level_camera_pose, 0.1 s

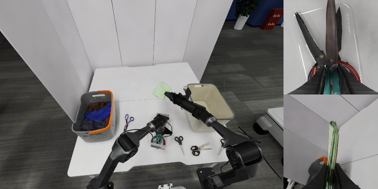R 150 590 558, -65 15 74, 48 84 26, 6. L 114 862 430, 9 98 16, 90 -1 -43, 18. Camera 936, -2 73 69, 100 3 0
R537648389435515574548584526006 L529715357509598516590499457018

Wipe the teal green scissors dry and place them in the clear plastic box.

R537648389435515574548584526000 L528717357507599515590501457000
